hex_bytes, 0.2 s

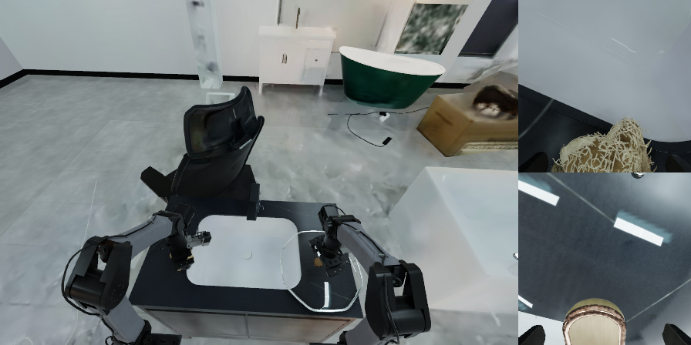R 249 812 334, 0 100 -4, 35 -3 -94, 92. L -278 849 370, -1 100 -2, 42 -1 -91, 92. Camera 876, 1 71 70, 100 -1 0

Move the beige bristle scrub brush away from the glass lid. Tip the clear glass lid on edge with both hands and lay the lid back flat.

7FF8047FE8008008007588018058028028107F673A
